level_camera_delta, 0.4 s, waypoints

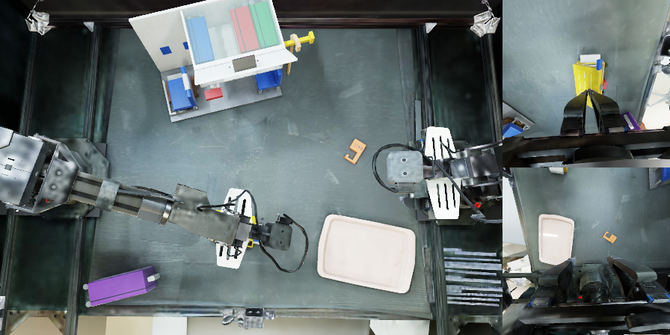R 280 662 88, -30 95 1, 1 -1 100, 63. L -49 785 2, 1 100 0, -15 0 -99, 0. Camera 867, -1 99 17, 100 1 0

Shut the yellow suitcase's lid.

R501499500499499500501 L498512481500499500500
